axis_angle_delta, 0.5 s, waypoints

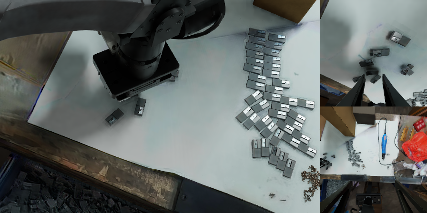R 274 -354 312, 46 -1 -89, -1 -100 1, 93. L 312 32 25, 1 -1 -100, 71 -71 1, 38. Camera 1 -1 699, 41 -2 -91, 29 -95 15

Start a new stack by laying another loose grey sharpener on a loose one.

right position: 0.0 0.0 0.0
left position: -0.3 0.1 -1.1; rotation: 0.54 0.84 -0.03 1.6; gripper: 3.8
